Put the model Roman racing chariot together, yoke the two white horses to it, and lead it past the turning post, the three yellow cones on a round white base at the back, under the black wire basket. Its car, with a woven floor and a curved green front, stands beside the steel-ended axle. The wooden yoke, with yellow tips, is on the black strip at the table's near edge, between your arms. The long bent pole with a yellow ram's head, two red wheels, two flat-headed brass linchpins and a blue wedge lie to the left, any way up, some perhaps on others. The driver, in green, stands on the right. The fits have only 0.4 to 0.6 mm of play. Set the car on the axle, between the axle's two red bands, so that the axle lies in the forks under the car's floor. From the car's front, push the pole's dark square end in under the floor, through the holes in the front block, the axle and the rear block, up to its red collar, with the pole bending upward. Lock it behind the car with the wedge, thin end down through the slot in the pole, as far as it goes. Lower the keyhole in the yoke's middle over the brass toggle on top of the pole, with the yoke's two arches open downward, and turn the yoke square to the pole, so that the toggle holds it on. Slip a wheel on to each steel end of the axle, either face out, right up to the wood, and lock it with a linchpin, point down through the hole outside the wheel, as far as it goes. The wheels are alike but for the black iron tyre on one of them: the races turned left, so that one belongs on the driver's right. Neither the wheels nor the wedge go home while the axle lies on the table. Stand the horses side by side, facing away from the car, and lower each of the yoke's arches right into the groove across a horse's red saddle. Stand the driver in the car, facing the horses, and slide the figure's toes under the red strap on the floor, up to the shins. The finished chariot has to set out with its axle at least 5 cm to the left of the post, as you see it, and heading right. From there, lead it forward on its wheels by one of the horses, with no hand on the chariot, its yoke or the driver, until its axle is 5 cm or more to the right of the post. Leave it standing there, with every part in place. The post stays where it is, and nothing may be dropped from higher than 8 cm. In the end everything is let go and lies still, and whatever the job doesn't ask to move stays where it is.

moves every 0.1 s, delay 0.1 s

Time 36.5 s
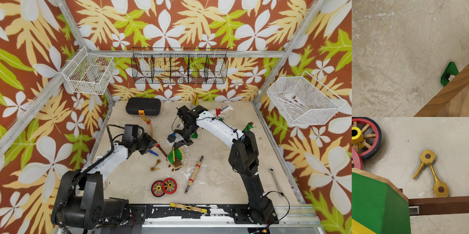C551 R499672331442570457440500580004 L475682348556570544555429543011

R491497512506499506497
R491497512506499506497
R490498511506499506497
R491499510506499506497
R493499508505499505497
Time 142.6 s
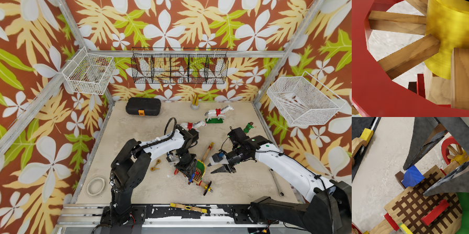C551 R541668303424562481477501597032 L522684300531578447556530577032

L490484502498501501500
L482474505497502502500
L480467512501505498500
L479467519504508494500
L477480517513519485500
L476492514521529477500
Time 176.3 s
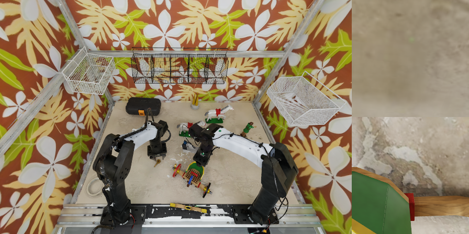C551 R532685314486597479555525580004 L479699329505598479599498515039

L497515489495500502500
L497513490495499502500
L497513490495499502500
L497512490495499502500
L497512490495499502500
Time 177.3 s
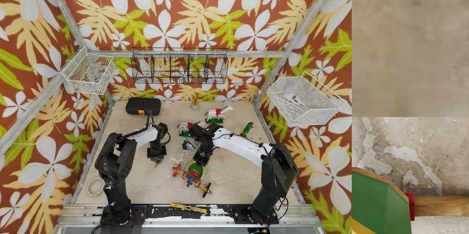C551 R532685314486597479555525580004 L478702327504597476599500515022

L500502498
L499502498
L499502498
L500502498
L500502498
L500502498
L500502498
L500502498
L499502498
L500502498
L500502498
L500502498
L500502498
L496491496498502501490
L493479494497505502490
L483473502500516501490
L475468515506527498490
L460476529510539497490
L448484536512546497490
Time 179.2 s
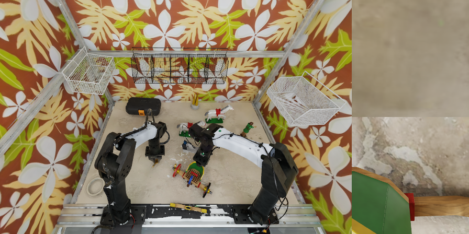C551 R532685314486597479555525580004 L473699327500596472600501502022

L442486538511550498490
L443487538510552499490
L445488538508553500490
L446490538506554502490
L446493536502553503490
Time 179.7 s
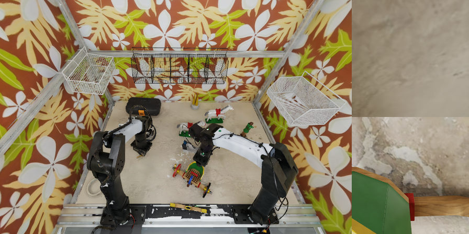C551 R532685314486597479555525580004 L452699338490598480588499453022

L446494536500553504490
L450493535499547504490
L454493534500541504490
L469496528502527503490
L483501522504515502490
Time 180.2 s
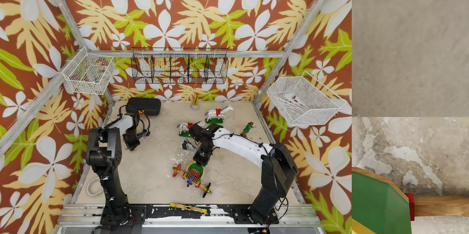C551 R532685314486597479555525580004 L433701348479596484554498416022

L494502514504506501490
L498502509504502501490
L498502509504501500490
L498502509504501500490
L498502509504501500490
L498501509504501500490
L498501509504501500490
L498501508504501500490
L499501507503501500490
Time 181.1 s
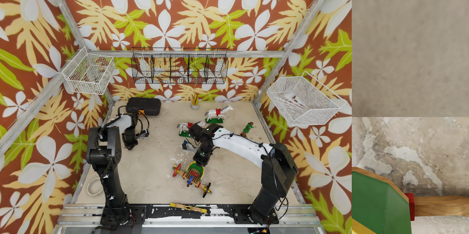C551 R532685314486597479555525580004 L431702349477596484548497413022

L499501506503501500490
L499501505
L500501504
L500501503
L500501503
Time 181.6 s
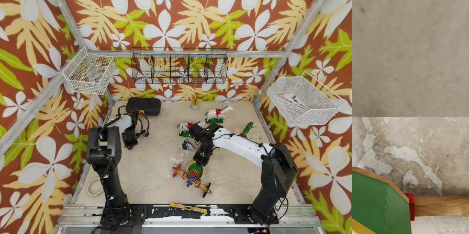C551 R532685314486597479555525580004 L430702351476596486547499412022

L500501503
L500501503
L500501503
L500501503
L500501502
L501501502
L501501502
L500501502
L500501502501500499518
L501501502501500499518
L501501502501500499515
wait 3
L500488495499498500500
L500475489496496501500
L501467491500487505500
L502458495505479508500
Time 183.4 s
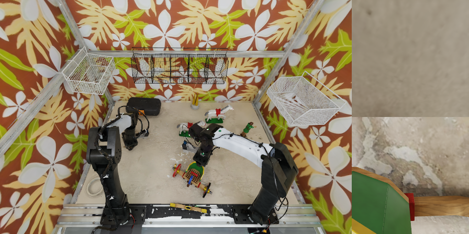C551 R532685314486597479555525580004 L430702351476596486548500412038

L505464497512467512500
L507470497517458516500
L510473495520455517500
L509476493520454517500
L506477492521454516500
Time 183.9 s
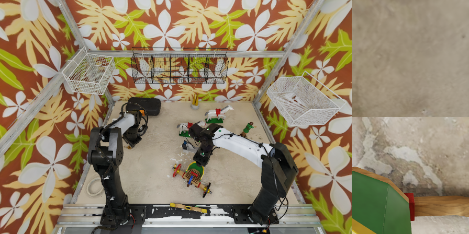C551 R532685314486597479555525580004 L433698352469594490577519438038

L504477493523455515500
L504477492525456515500
L505476493527457515500
L506475495528457514500
L505475496529457513500
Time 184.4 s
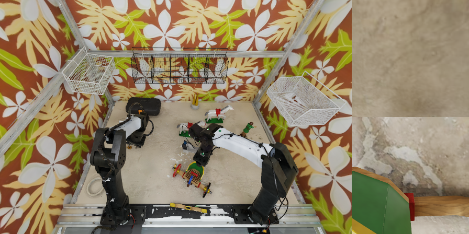C551 R532685314486597479555525580004 L438698350459591494591540489038

L504476495530458512500
L503476494531459512500
L504476494533460511500
L504475496534460511500
L503475496535460509500
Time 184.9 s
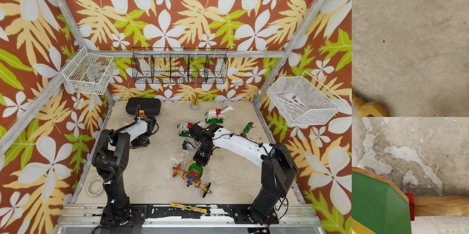C551 R532685314486597479555525580004 L442698349451587502579543544038

L503475497536461508500
L502475495536462507500
L503474496537463507500
L503475496536466506500
L502475495534469505500
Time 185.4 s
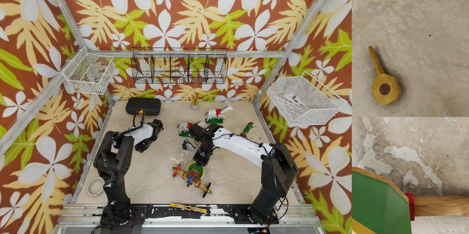C551 R532685314486597479555525580004 L446697348444582511548521585038

L500476494524479504500
L498477494515488504500
L496477495509494505500
L495478495505497505500
L495478495504499505500
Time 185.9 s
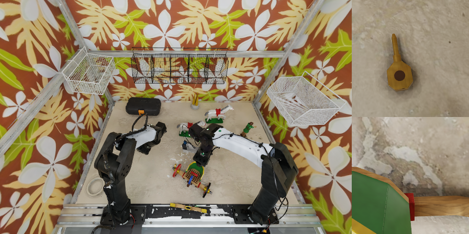C551 R532685314486597479555525580004 L448697347442579516529502596038

L495478495503500505500
L495478495503500505500
L495478496502500505500
L495481495501500505500
L495487494499500504500
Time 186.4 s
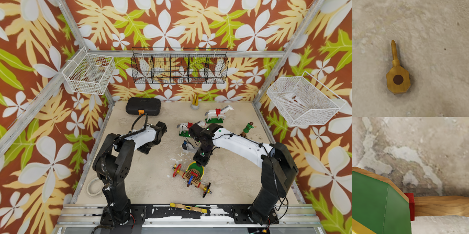C551 R532685314486597479555525580004 L448694348440578519529498596038

L497493496498500503500
L499496498
hold
hold
hold
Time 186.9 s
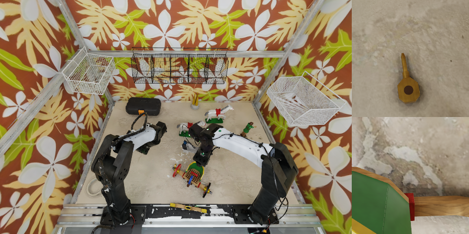C551 R532685314486597479555525580004 L446691346437576518529500596038

hold
hold
hold
L501502500
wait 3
L487502505502495503500
L474503509503491507500
L464506513503488510500
L456510514502486512500
L466513512502489509500
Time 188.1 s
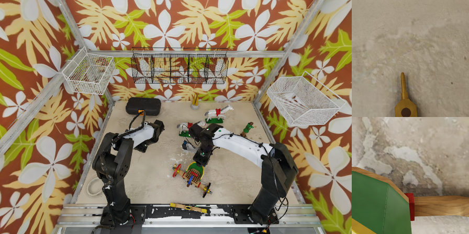C551 R532685314486597479555525580004 L440691349433572515521499598038

L477515511502494506500
L487516508502498503500
L490518507
L489520503
L488523499
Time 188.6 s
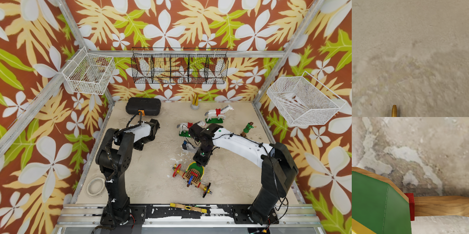C551 R532685314486597479555525580004 L434696353429569513513496599038

L488522494496500502500
L489519493495500502500
L491514493495500502500
L492511494495501502500
L493509494495501502500
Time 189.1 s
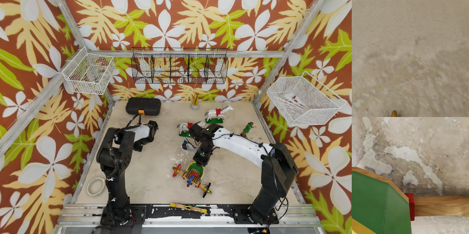C551 R532685314486597479555525580004 L432700353429569512513496599038

L493509493495501502500
L494509493495500502500
L494509493496500502500
L495507494496500502462
L496504496498500502462
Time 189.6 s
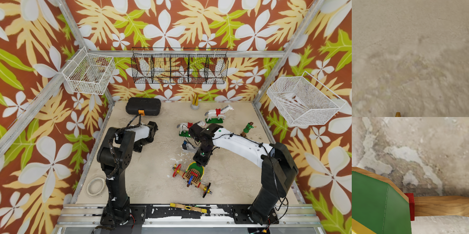C551 R532685314486597479555525580004 L431701352428569510513499599028

L499501500499500501483
L499501500499500500482
L500501500500500500482
hold
hold
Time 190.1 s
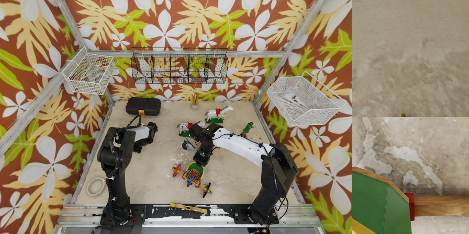C551 R532685314486597479555525580004 L430702352427568510513500599019

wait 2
L497490496498501500490
L493479492497501501490
L485470485497502501490
L480462479498502501490
L480457474495506501490
L483458472491509501490
L494461465480520502490
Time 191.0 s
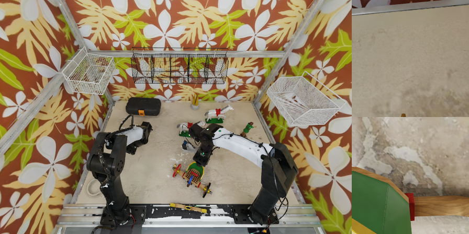C551 R532685314486597479555525580004 L424694345427568508515505599019

L502463459470528502490
L509464457465534503490
L513465459464536503490
R504490498504501496497 L515469461465537503490
R507481496507502491497 L514473462466537503490
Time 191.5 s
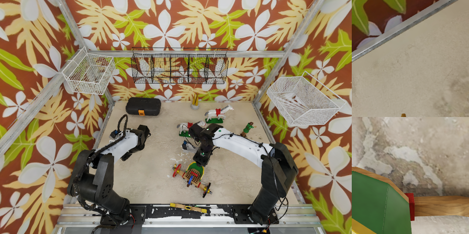C551 R532685314486597479555525580004 L424681331427567510545537581019

R505472495509504489497 L514477464467537503490
R505465497511506489497 L514479467467537504490
R497465501510514492497 L515481469469537505490
R487466504508520496497 L515483471470537505490
R471472509506527500497 L515485472471537506490
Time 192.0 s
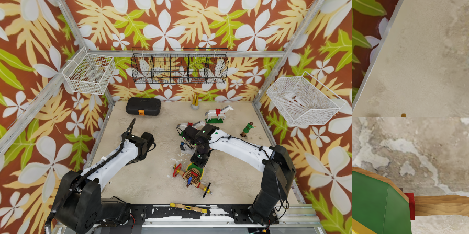C551 R531681313499599488560510579004 L430674320429568518569564534019

R460479513504532504497 L514486473472538507490
R457484515503534505497 L514487474473538507490
R458483514502534505497 L514488474474538508490
R459480513503533505497 L514489476476538509490
R459478513503533505497 L513491477477538510490
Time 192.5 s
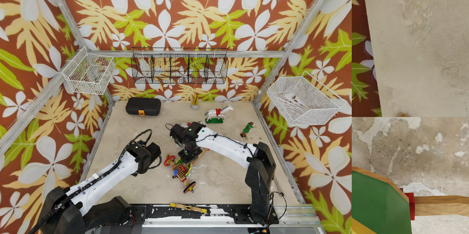C551 R517680318500600492584504555004 L437669312434568532564573477019

R461478511503532504497 L512492479478538511490
R463479511502533503497 L512493481479538511490
R463479511502531503497 L513494481480539512490
R463479511503530504497 L513495481480539512490
R463481513504524508497 L514495482481539513490
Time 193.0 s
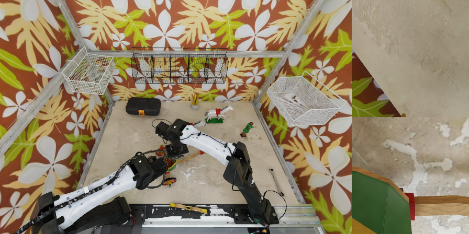C551 R501680323499600494598502522004 L444667306444568547529569434019

R464483515505518512497 L514496483482539513490
R473486514505510516497 L515497483484540513490
R479490514505503519497 L516499484485540513490
R487493511504501518497 L517500484486541513490
R493495509503501516497 L518500485487541514490
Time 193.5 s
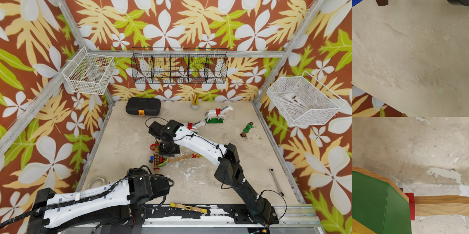C551 R492682326490599498599510508004 L453666300462570561477556421019

R496496509502501513497 L519501485487540516490
R501497508502501509497 L520502485487539519490
R502497508501501507497 L521503486487536523490
R503498507501501506497 L523504487487535526490
R507499506500501504497 L527504487487534527490
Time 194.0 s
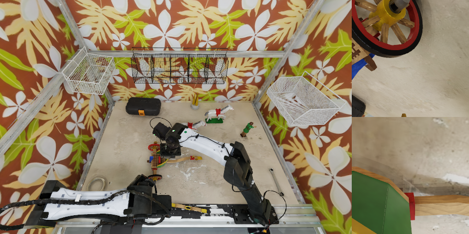C551 R490684326479598498597521508004 L461667295476570567427533439019

R512500505500502501497 L532504487487534526490
R512499505 L537506488486534526490
R512498505 L540510489486533527490
R512498505 L542513491485530526490
R512498505 L543514492485528525490
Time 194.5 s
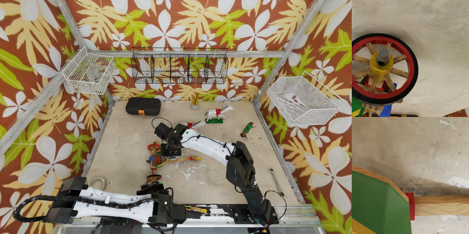C551 R490685326475597498597525508004 L473671292474569568404491473019

R512498505 L533509494489519517490
R511498504 L523504495493511510490
R510498504 L511499495495505503490
R508498504 L506497495497502500490
R506498503 L503496495497501499490
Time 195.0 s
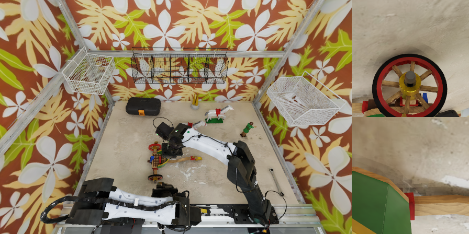C551 R492685326476597498597524508004 L483675291472569567405469493019

R503499503 L502496496497500499490
R502499503 L502496496497500499490
R501499503 L502496496497500499490
R501499503 L501496496
R501499503 L498497498
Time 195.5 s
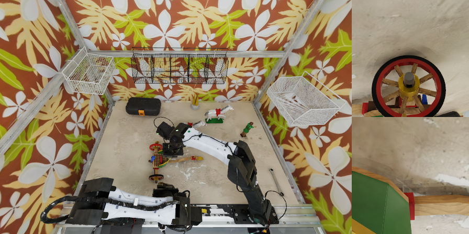C551 R493685326477597497597524507004 L484675291473570566405470494019

R500499503 L497498499
R500499503 L497498499
R500499502 L498498500
R500499502 L499498500
R500499502
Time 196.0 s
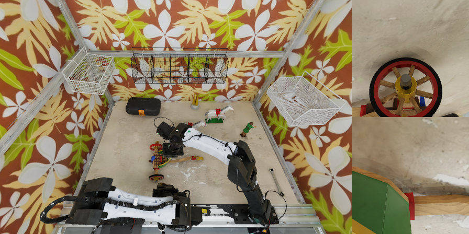C551 R493685326477597497597523507004 L484675290472571565405469494019

R499499502
R498500502
R497500502
R497500502
R498500501501500501529 L497488501500500502490
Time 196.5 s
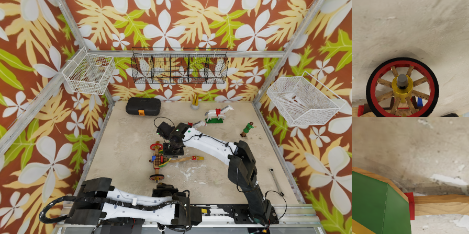C551 R494685327478598498597522507004 L484674290473571565405469494019

R498500501501500501529 L492477501500500504490
R502488495498497501520 L498474505500501502490
R503474484494494501500 L503477508500502500490
R500462483495487504500 L507501519501502498490
R495452485497481509500 L509523529503502496490
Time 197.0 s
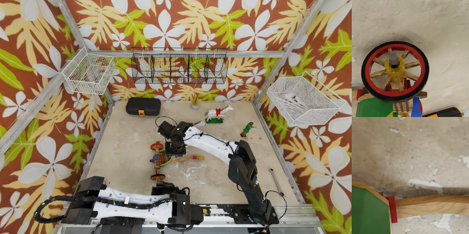C551 R498684328484599500599516503032 L484668291474572565405470496019

R487461483500465517500 L504532528504501497490
R482469479502452524500 L502532521504501497490
R481475475503446528500 L503526511503501497490
R480477475504445530500 L500523506503500497490
R478477476507446532500 L497518504502500499490
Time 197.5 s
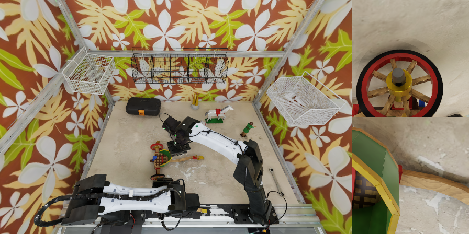C551 R501677326476597493589525538032 L483677297474571565405470494019

R477477477509446533500 L494515504502500501490
R478475476511447535500 L496510504
R477473477512448537500 L498507504
R479473476514449538500 L500505504
R478472477515449539500 L500504504
